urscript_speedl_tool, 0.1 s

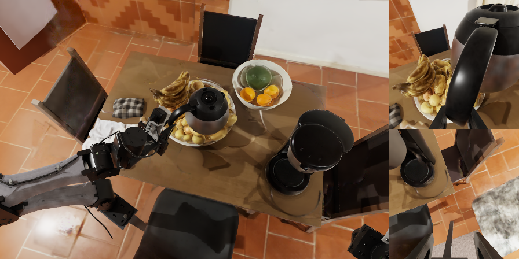R 392 620 41, 27 88 40, 82 1 -57, 52. L -78 686 379, 57 33 75, 78 8 -63, 26. Camera 934, 0 89 47, 100 0 0

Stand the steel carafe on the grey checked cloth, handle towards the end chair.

speedl(in_tool([0.000, 0.000, 0.000, 0.00, 0.00, 0.00]), a=5) # right
rq_move(110) # right
speedl(in_tool([0.015, -0.134, -0.019, -0.07, 0.00, 0.03]), a=5) # left
rq_move(255) # left
